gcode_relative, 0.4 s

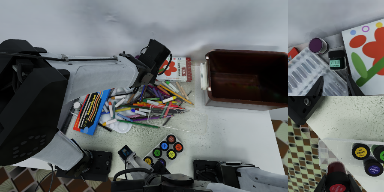R -32 16 87, -5 26 -97, 73 -65 -21, 33. L 369 56 48, 60 10 -79, -17 -95 -26, 39. Camera 50 2 557, 36 8 -93, 8 -100 -5

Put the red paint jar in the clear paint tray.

T1 G91 G1 X0.0 Y0.0 Z0.0 A0.0 B0.0 C0.0 S23.3
T2 G91 G1 X0.1 Y0.2 Z0.2 A0.1 B0.2 C-0.2 S38.5
